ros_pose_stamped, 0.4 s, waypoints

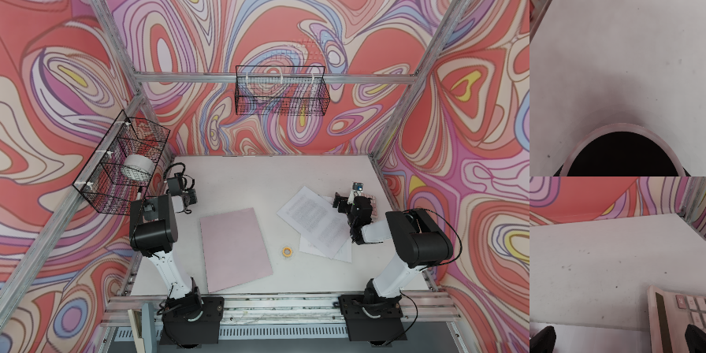R 414 -313 83, 93 -15 -35, -16 -99 0, 96. L 454 422 30, 65 18 -74, 26 -96 0, 59. Camera -115 72 873, 63 -2 -78, -2 -100 1
right_pose: {position: {x: 0.4143, y: -0.3129, z: 0.0833}, orientation: {x: 0.819, y: -0.064, z: 0.569, w: 0.046}}
right_gripper: {position: 0.0960}
left_pose: {position: {x: 0.4541, y: 0.4220, z: 0.0298}, orientation: {x: -0.925, y: -0.125, z: -0.356, w: 0.048}}
left_gripper: {position: 0.0588}

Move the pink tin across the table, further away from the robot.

right_pose: {position: {x: 0.4143, y: -0.3129, z: 0.0835}, orientation: {x: 0.818, y: -0.064, z: 0.569, w: 0.046}}
left_pose: {position: {x: 0.4596, y: 0.4172, z: 0.0290}, orientation: {x: -0.925, y: -0.115, z: -0.360, w: 0.044}}
left_gripper: {position: 0.0905}
